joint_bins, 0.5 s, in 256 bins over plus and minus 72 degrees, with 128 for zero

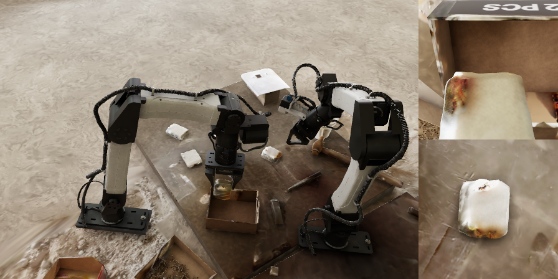R joints 8 86 62 -48 -26 -53, 304 -206 121, 21 46 -86, 90 -43 -1, 70. L joints -75 104 90 -80 8 -75, 62 3 136, -15 2 -99, 0 -100 -2, 52. Camera -579 -34 919, 72 9 -69, 12 -99 0

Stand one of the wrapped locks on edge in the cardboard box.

124 128 99 177 108 136 216 127 131 112 143 144 128 81
